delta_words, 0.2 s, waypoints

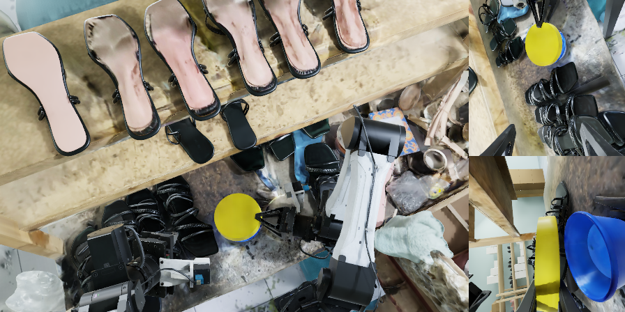R 67 939 214, -95 18 24, 17 98 -9, 22. L -124 767 106, 33 82 46, -1 49 -87, 68. Camera 1056, 0 92 38, 100 0 0

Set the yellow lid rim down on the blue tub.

R right 1 down 3 away 2 tipaway 1 tipright 1 close 5 L tipaway 0 open 1
